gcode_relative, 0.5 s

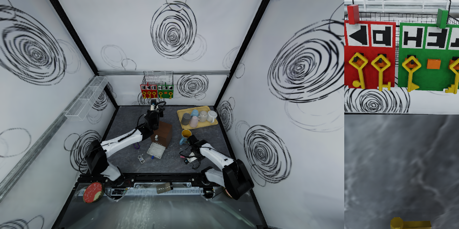R 160 -270 38, 11 -18 -98, 87 50 0, 6. L 413 45 361, 100 0 0, 0 -100 0, 4. Camera -121 -57 892, 64 -1 -77, -1 -100 1

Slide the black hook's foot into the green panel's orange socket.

T1 G91 G1 X-0.5 Y-0.3 Z-16.8 A0.0 B0.0 C0.0 S0.0
T2 G91 G1 X37.2 Y-17.7 Z0.9 A0.4 B-0.2 C0.7 S0.0
